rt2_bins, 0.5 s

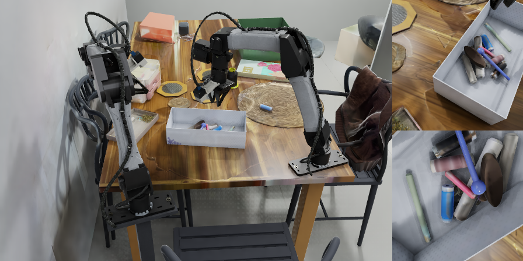R 296 -46 136, 0 7 -100, 89 46 4, 28. L 361 201 199, 1 -83 -56, -99 -9 10, 20. Camera -790 398 873, 76 -26 -60, -33 -95 -1

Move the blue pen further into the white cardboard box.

0 121 158 122 134 132 163 175 128 127 129 127 129 127 198
